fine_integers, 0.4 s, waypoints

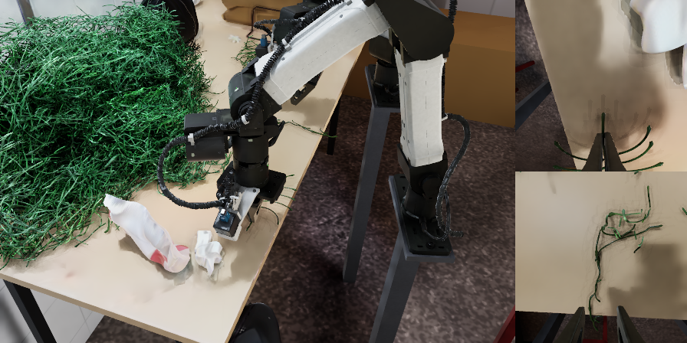R 230 -46 78, 22 -3 -98, -26 -97 -3, 30. L 305 278 27, -2 -1 -100, 94 -33 -1, 3. Camera 258 886 646, 5 -76 -65, -100 -6 0
22968,-4579,7789,-30919,4151,-3437,2977,30501,27794,2691,-25598,-18149,267,272

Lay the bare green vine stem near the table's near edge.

23018,-3601,5541,-30769,8148,-3968,2970,30519,27875,2668,-25596,-18181,283,0
